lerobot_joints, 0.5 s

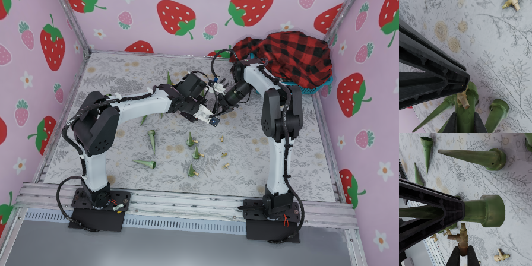R joints 16 125 103 -79 -44 -29, 336 -85 104, -33 62 -71, 52 -51 -69, 7. L joints -44 110 81 -26 1 83, 352 -39 102, 39 -41 -82, -67 49 -56, 16. Camera -186 -38 876, 49 1 -87, 6 -100 2
{"right_j1.pos": 16.5, "right_j2.pos": 125.0, "right_j3.pos": 102.8, "right_j4.pos": -78.9, "right_j5.pos": -43.6, "right_j6.pos": -29.2, "right_grip.pos": 8, "left_j1.pos": -43.7, "left_j2.pos": 109.8, "left_j3.pos": 81.0, "left_j4.pos": -26.1, "left_j5.pos": 0.8, "left_j6.pos": 83.4, "left_grip.pos": 17}

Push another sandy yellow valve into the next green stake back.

{"right_j1.pos": 16.5, "right_j2.pos": 126.6, "right_j3.pos": 103.0, "right_j4.pos": -78.7, "right_j5.pos": -43.6, "right_j6.pos": -28.5, "right_grip.pos": 0, "left_j1.pos": -43.7, "left_j2.pos": 109.8, "left_j3.pos": 81.0, "left_j4.pos": -26.2, "left_j5.pos": 0.8, "left_j6.pos": 83.4, "left_grip.pos": 0}
